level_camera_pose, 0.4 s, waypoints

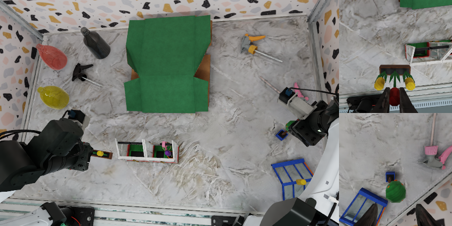R 249 708 150, -14 98 17, 74 -1 67, 55. L -346 623 80, 4 97 24, 99 0 -17, 14. Camera 844, -17 95 27, 98 17 0
R562677288486598517574499567055 L414656270504597524599500483014

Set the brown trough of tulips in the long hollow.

R562677287486598517574499567056 L427654260502597525600500493000
